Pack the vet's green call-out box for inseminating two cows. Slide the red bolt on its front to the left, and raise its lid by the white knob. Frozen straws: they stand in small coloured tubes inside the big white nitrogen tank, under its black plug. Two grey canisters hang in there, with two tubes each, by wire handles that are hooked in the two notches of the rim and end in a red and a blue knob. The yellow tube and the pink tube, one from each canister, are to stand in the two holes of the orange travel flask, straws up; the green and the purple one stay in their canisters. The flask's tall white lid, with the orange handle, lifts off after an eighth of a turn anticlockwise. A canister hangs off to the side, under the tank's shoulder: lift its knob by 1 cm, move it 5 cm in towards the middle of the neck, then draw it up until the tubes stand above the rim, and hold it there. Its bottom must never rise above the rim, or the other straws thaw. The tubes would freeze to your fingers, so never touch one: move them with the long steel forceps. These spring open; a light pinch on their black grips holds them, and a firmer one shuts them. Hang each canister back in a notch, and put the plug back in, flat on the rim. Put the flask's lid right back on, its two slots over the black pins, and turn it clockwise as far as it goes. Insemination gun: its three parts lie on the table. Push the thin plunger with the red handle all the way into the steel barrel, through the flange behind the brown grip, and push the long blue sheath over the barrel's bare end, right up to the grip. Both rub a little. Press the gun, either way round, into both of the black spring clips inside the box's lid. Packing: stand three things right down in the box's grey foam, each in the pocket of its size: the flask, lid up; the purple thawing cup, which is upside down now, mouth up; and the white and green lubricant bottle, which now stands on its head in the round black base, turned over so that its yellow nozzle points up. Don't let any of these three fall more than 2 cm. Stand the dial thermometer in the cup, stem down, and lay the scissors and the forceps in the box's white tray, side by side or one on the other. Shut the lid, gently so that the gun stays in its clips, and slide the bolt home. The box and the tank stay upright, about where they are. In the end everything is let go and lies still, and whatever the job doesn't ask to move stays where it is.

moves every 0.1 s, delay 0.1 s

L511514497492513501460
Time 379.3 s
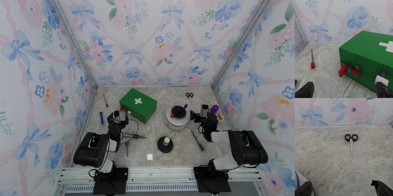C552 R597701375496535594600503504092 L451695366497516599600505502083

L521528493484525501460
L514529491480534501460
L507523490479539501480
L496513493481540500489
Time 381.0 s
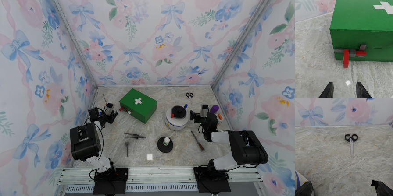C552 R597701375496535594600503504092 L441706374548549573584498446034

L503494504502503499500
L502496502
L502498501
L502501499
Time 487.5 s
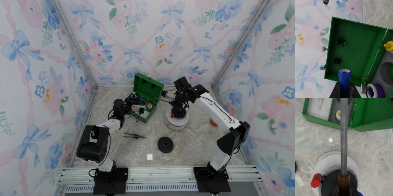C552 R543669369475590536535473590015 L490675385564512576503598482014

R498501496 L540467495520508504500
R498501497 L532475492513506501500
R499501498 L525480493509504500500
L514482498507502498500
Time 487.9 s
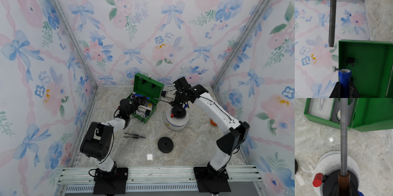C552 R542669368475590535534474590015 L502671382571506570497600494014

L508483501506500498500
L504483502505500498500
L504483502505500498500
L504483502505500498500
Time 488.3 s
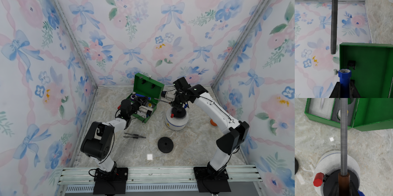C552 R542669368475590535535475590015 L502670382571505570497600495014

L504483501504500498500
L504485501504500498500
L502489500503500498500
L501492500
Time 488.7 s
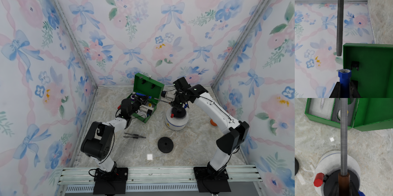C552 R542669368475590535535475590015 L504668383571502570498600498014

L500495500
L500497500
hold
hold
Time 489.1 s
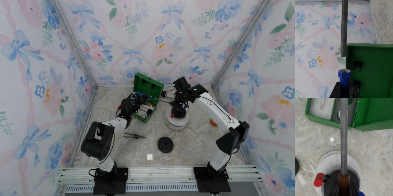C552 R542669368475590535535475590015 L504667383571501570499600500014

hold
hold
L501499500
L504499498
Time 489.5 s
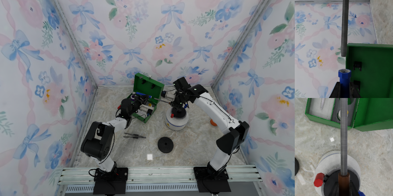C552 R542669368475590535535475590015 L504667383571501570499600499014

L508498496
L509498495
L508498494
L503498497
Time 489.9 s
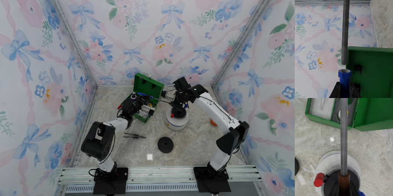C552 R542669368475590535535475590015 L507667382572501570499600499014

L500498498
L498498499
L498498499
L498498498
